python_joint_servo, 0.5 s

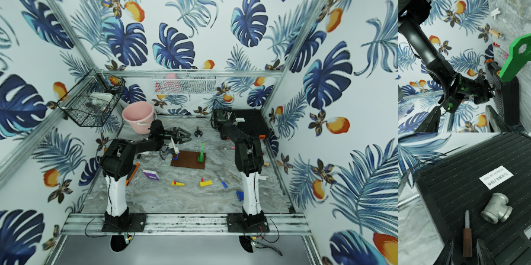R joints 14 130 104 -23 34 33, 584 -253 114, 67 -40 -63, -53 -85 -2, 30. L joints -12 124 75 52 78 101, 404 -2 195, -12 -99 0, 19 -2 -98, 55. Camera -56 -61 808, 63 0 -78, 0 -100 0
right.servo_j([0.247, 2.263, 1.822, -0.393, 0.602, 0.576])
right.gripper.move(0.030)
left.servo_j([-0.208, 2.166, 1.300, 0.908, 1.368, 1.761])
left.gripper.move(0.055)

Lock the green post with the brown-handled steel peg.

right.servo_j([0.239, 2.301, 1.795, -0.349, 0.599, 0.567])
right.gripper.move(0.031)
left.gripper.move(0.056)
